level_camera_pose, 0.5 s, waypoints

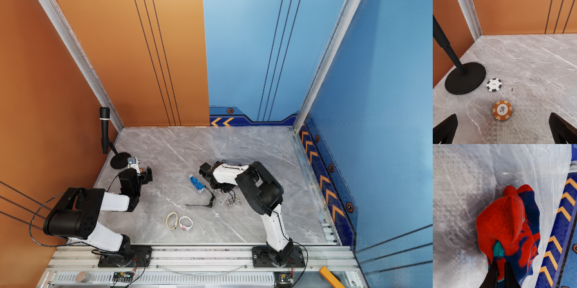R 94 833 467, 58 68 44, 62 -72 31, 8. L -409 792 505, -28 38 88, 96 12 25, 99. Camera 876, -1 76 65, 100 1 0
R524708367558568544562428531008 L398698376472538588596512525099

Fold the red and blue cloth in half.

R524707367560566546560425528000
